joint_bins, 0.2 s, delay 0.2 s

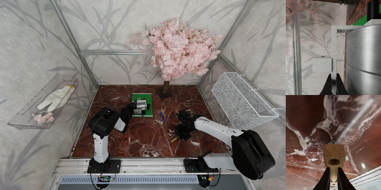R joints 22 82 41 -51 -13 81, 170 -193 42, -11 20 -97, -86 -51 -1, 10. L joints -23 118 34 79 -3 87, 435 120 114, 93 -36 -7, -9 -1 -100, 8. Camera -54 58 797, 64 0 -77, -1 -100 0

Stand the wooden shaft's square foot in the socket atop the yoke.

128 128 127 129 128 128 0 128 128 128 128 128 128 0
